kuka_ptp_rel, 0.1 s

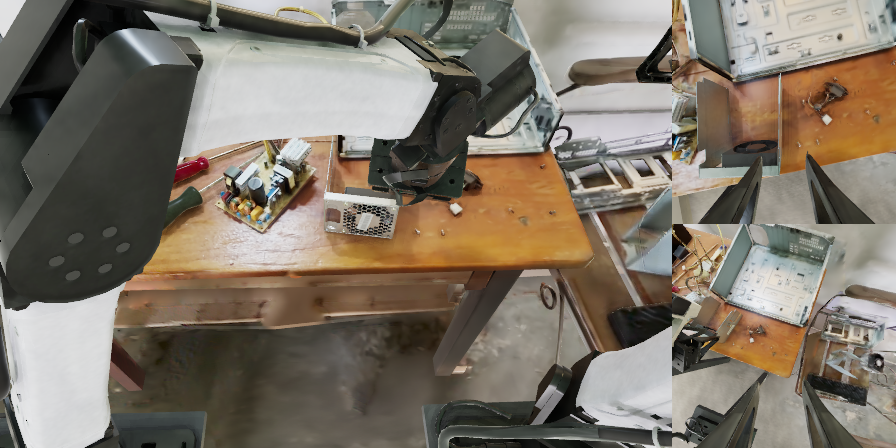R joints -35 85 91 -76 -28 -49, 299 -342 269, 52 20 -83, 34 -94 -2, 42. L joints -56 114 88 -44 -20 -41, 302 -114 101, 47 -8 -88, -19 -98 -1, 41. Camera -82 0 548, 58 -4 -81, -4 -100 2

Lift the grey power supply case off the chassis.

R: GRIP(41.8)
L: PTP_REL {A1 0.24, A2 0.21, A3 0.08, A4 0.12, A5 0.10, A6 0.24}
L: GRIP(41.7)
